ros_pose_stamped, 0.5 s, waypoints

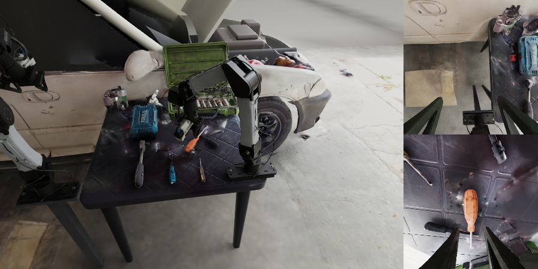R 209 -168 64, -1 0 -100, 59 81 -1, 45. L 273 431 309, 43 -1 -90, -2 -100 0, 92. Camera -593 -101 730, 76 -11 -64, -14 -99 0
right_pose: {position: {x: 0.2087, y: -0.1675, z: 0.0642}, orientation: {x: -0.309, y: -0.951, z: 0.004, w: 0.004}}
right_gripper: {position: 0.0450}
left_pose: {position: {x: 0.2730, y: 0.4314, z: 0.3092}, orientation: {x: 0.975, y: -0.011, z: 0.221, w: 0.004}}
left_gripper: {position: 0.0922}

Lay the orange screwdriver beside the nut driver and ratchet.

right_pose: {position: {x: 0.2080, y: -0.1684, z: 0.0479}, orientation: {x: -0.314, y: -0.949, z: 0.007, w: 0.004}}
right_gripper: {position: 0.0517}
left_pose: {position: {x: 0.2732, y: 0.4314, z: 0.3095}, orientation: {x: 0.975, y: -0.011, z: 0.222, w: 0.004}}
